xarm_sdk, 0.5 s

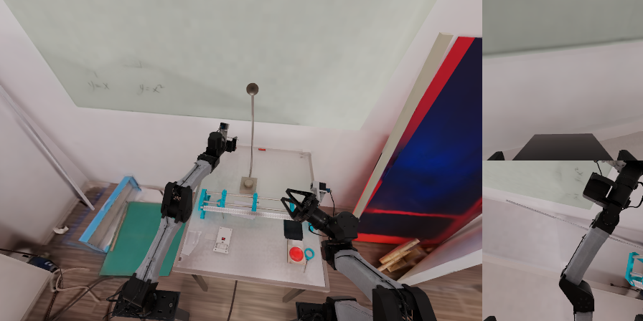R 307 -144 276, 54 83 13, 24 0 -97, 94. L 735 104 135, 94 -26 -24, -27 -96 1, 79. Camera -64 -4 883, 65 3 -76, 7 -100 2
right.set_servo_cartesian([306.8, -144.4, 276.0, -82.3, -11.2, -34.2])
right.set_gripper_position(841)
left.set_servo_cartesian([734.5, 104.1, 135.0, 178.7, -76.4, -14.3])
left.set_gripper_position(705)

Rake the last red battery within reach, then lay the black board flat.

right.set_servo_cartesian([306.7, -144.4, 275.7, -82.3, -11.2, -34.2])
right.set_gripper_position(850)
left.set_servo_cartesian([735.5, 104.2, 79.7, 179.8, -73.7, -15.8])
left.set_gripper_position(580)
